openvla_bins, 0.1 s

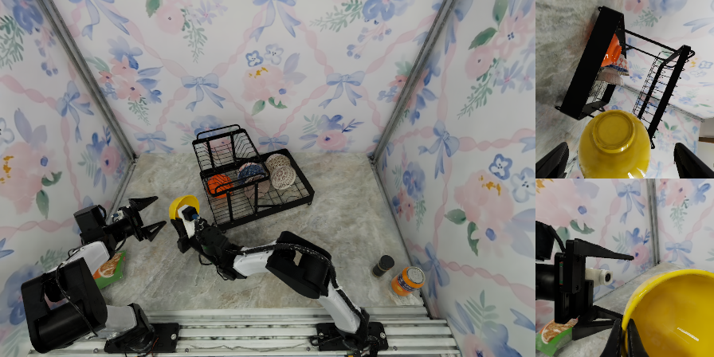R -289 135 805, -82 -46 35, 56 -49 67, 5. L -360 108 841, 68 -40 61, -9 -88 -47, 92. Camera 895, 2 -64 -77

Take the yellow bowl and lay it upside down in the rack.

128 128 128 128 128 128 0 128 128 128 128 127 128 255
